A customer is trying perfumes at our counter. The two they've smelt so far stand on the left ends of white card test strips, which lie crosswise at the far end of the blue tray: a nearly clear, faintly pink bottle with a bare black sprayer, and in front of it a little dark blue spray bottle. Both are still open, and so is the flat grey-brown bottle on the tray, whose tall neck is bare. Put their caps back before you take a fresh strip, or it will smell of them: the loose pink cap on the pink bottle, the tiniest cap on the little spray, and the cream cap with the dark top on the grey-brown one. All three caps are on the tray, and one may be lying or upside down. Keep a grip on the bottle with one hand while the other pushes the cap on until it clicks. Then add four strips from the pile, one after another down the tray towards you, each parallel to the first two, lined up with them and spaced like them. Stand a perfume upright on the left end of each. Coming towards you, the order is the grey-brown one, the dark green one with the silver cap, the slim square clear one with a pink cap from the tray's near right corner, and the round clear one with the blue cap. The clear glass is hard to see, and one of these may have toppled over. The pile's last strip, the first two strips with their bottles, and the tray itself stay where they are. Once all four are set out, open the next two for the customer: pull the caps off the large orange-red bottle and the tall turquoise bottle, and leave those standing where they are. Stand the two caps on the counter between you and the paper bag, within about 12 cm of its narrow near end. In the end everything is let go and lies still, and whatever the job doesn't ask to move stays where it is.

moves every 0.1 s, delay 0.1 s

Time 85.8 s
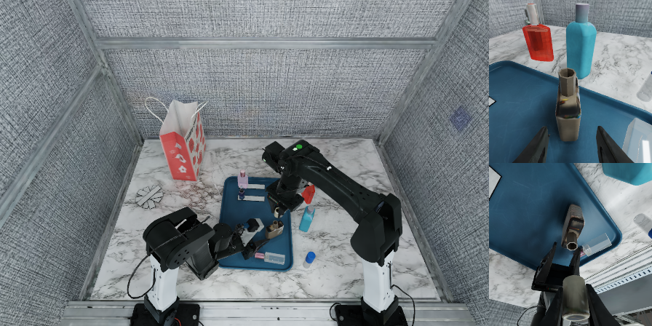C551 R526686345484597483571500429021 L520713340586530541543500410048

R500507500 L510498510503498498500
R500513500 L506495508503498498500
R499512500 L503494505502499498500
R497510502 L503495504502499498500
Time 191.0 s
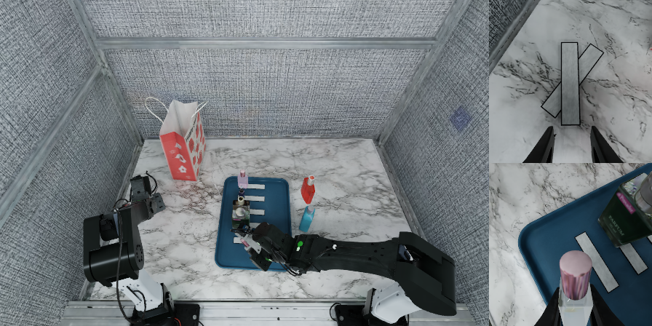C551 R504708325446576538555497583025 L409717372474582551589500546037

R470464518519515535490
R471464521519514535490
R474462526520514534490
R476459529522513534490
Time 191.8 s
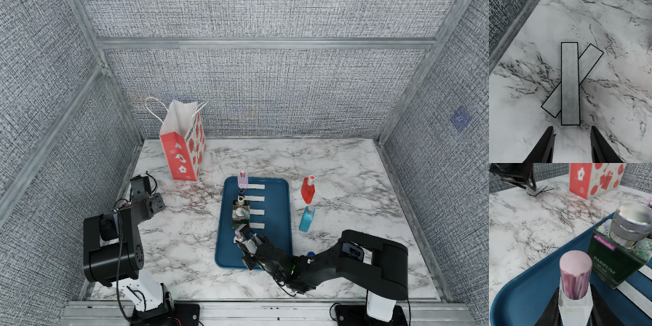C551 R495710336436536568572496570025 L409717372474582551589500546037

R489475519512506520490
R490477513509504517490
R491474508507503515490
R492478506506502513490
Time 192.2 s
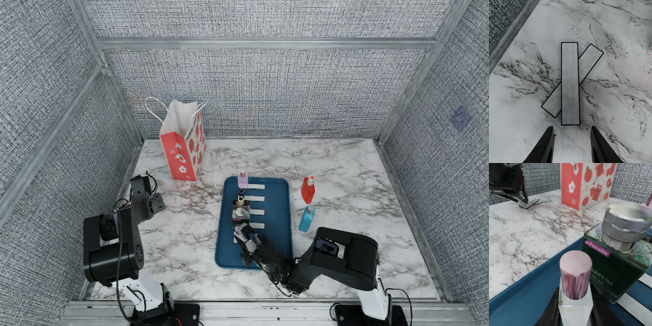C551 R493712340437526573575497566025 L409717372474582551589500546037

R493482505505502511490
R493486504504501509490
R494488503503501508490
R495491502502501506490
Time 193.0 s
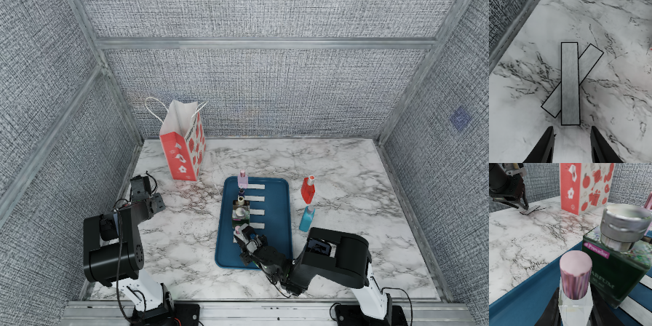C551 R493712341436521574576498565025 L409717372474582551589500546037

R498499499
hold
R498499499
R498499499
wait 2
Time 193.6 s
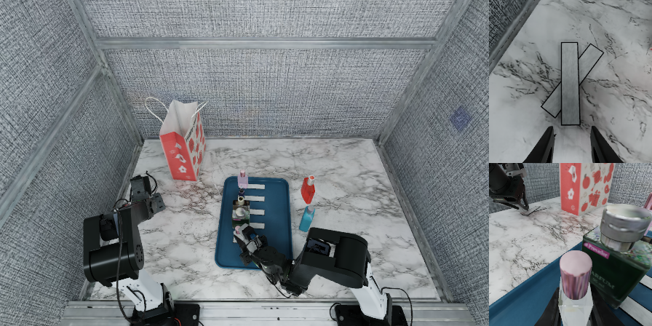C551 R493712341436520574576499565025 L409717372474582551589500546037

hold
hold
R500499501499501500523
R500499501499501500523
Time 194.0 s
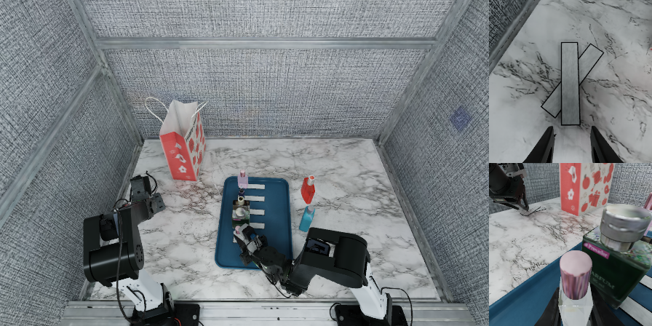C551 R493712341436520574576499565026 L409717372474582551589500546037

R500499501499501500520
R499496501
R498494501
R498493501
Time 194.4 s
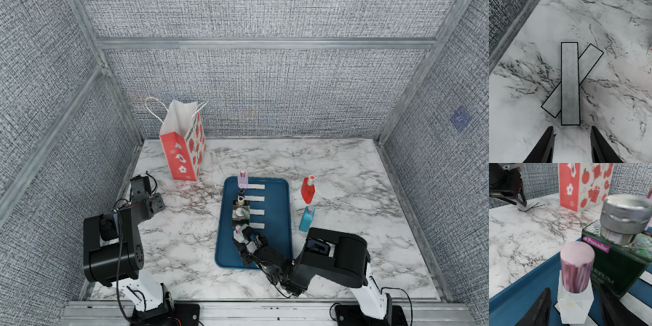C551 R493714341437522574576498565047 L409717372474582551589500546037

R501488497502500504500
R505483493502501505500
R512479485502501506500
R519475478501502506500
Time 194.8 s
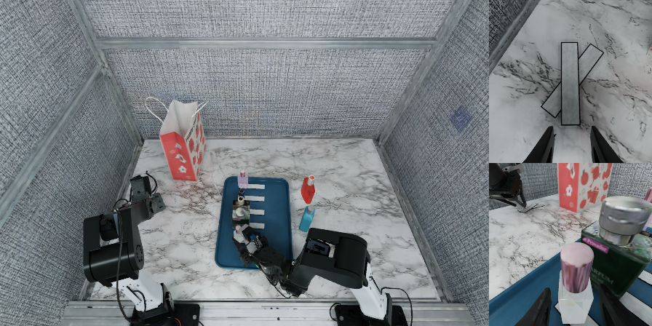C551 R494713340437522575576499564047 L409717372474582551589500546037

R528478476498501501500
R533485476494500495500
R533495480492499491500
R535499481489499488500
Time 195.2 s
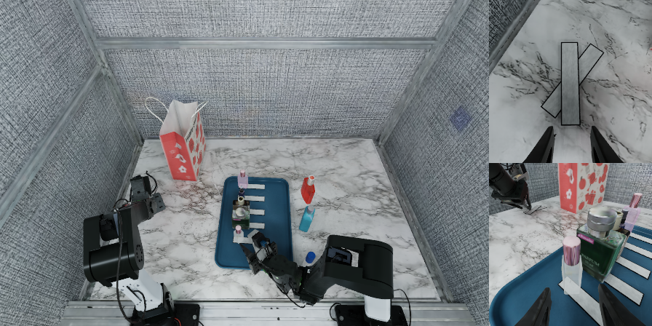C551 R502707332437523574576500565047 L409717372474582551589500546037

R539503480487498484500
R544502478485497482500
R545501478485497482500
R548507478484497480500
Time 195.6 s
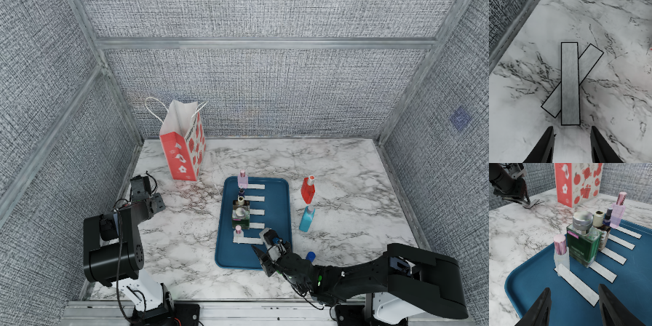C551 R511698328438533571576502565047 L409717372474582551589500546037

R548513479483497478500
R550515480483497479500
R550511480484497480500
R549507479485496482500
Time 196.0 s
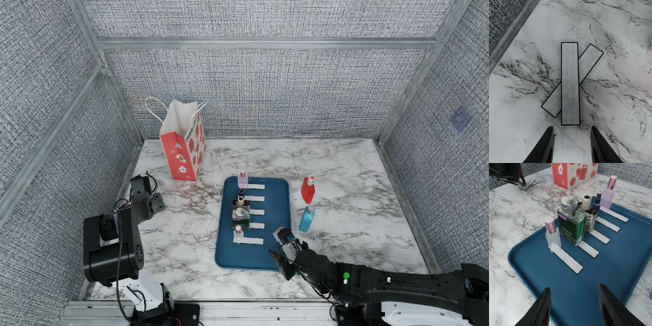C551 R524695322443549565575500566047 L409717372474582551589500546037

R549505478485495483500
R549505477485494484500
R548506476486493484500
R549509475485492484500
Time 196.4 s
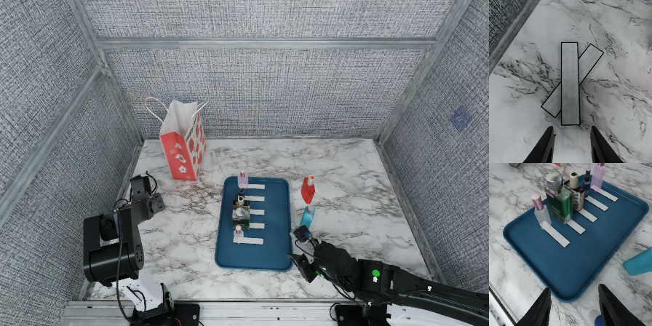C551 R538692318448562558575501566047 L409717372474582551589500546037

R548511476485492484500
R538512479487493486500
R527519480488492487500
R518524483488493488500
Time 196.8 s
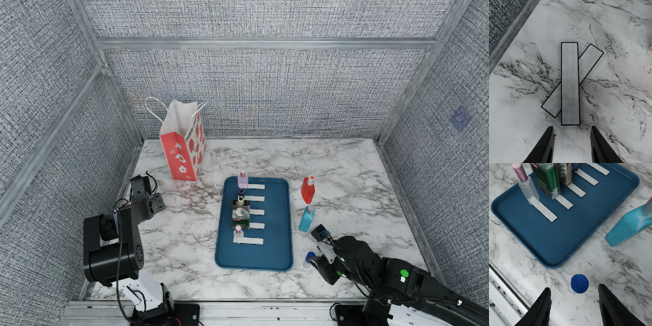C551 R551693315454573550574500567047 L409717372474582551589500546037

R515524488490494490500
R512522491491495491500
R509517492494495494500
R504517493495496496500
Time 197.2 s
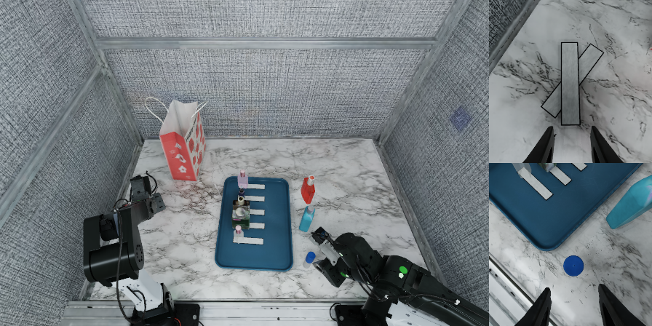C551 R556698313461581543574500568047 L409717372474582551589500546037

R501516495497496497500
R500516497497497498500
R498514500498497499500
R496512502
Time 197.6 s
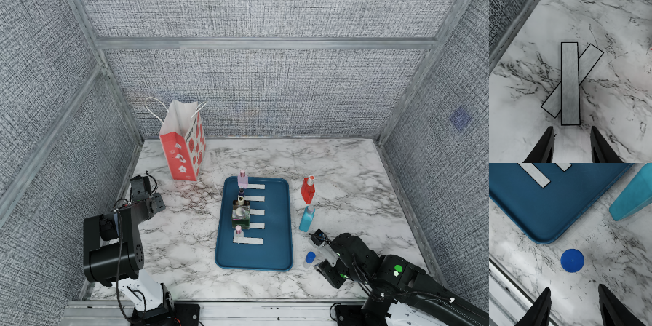C551 R557702312463584540573499568047 L409717372474582551589500546037

R495511502
R495508501500497501500
R496506500501497501500
R497504499501497501500
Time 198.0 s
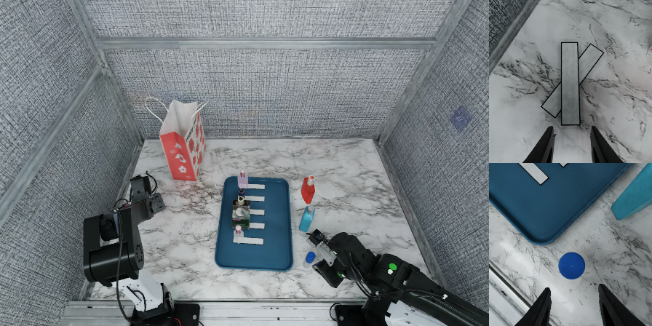C551 R556704313464584540573499568047 L409717372474582551589500546037

R498504498
R499504498
R499503498
R499503498
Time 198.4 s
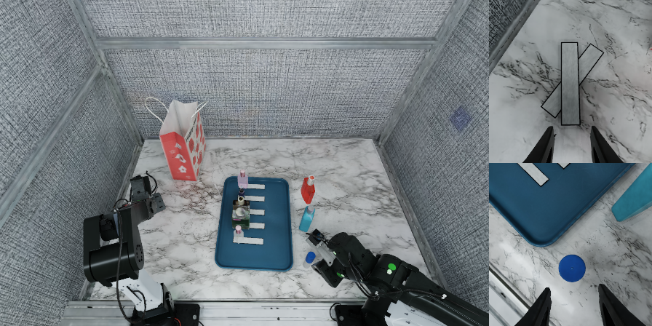C551 R556704313463584540573499568047 L409717372474582551589500546037

R499501499
hold
hold
hold
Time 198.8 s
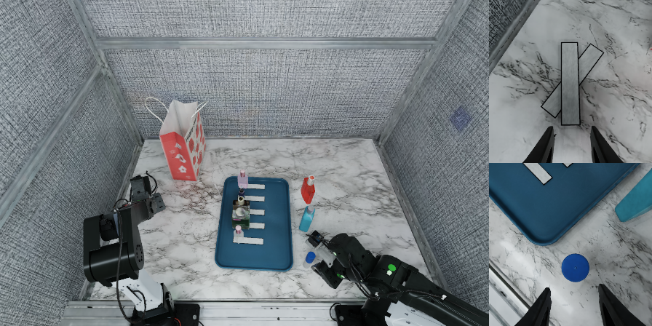C551 R556705313462584539571499570047 L409717372474582551589500546037

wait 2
L499505501
L499508502
L499509502
L499513502
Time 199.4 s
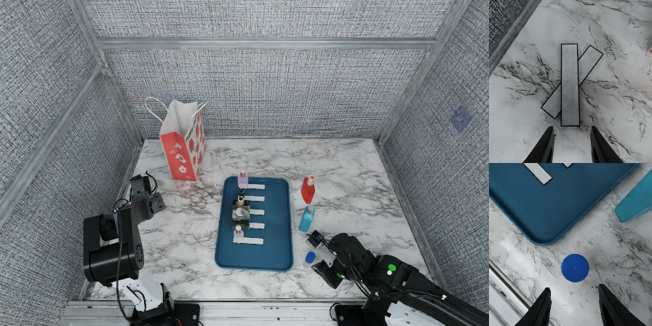C551 R556705313462584539571500570047 L409717373474581552589499546037

L499515501
L499515500
L499514499
L499513500
